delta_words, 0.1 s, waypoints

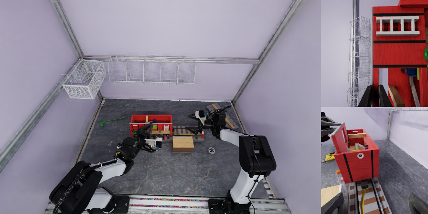R 182 705 469, -95 16 27, 28 0 96, 89. L -50 652 407, 49 -2 87, 1 100 1, 10. Camera 859, 1 77 64, 100 -1 0

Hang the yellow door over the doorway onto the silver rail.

R left 1 up 1 tipright 1 open 1 L right 1 down 15 tipaway 1 open 1
